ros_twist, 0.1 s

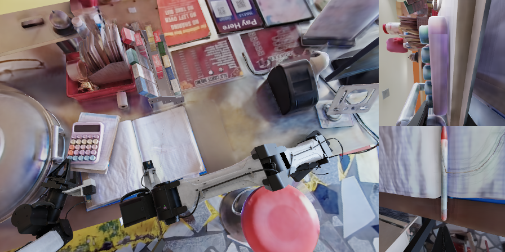R 211 121 199, 21 24 -95, -34 -89 -30, 2. L 478 280 202, 70 -70 -15, -12 10 -99, 35. Camera 154 4 910, 24 -18 -95, -62 -79 -1

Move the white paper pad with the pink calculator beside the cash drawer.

right_twist: {linear: {x: 0.000, y: 0.000, z: 0.000}, angular: {x: 0.00, y: 0.00, z: 0.00}}
right_gripper: {position: 0.001}
left_twist: {linear: {x: -0.001, y: -0.002, z: 0.007}, angular: {x: 0.00, y: 0.00, z: 0.00}}
left_gripper: {position: 0.000}
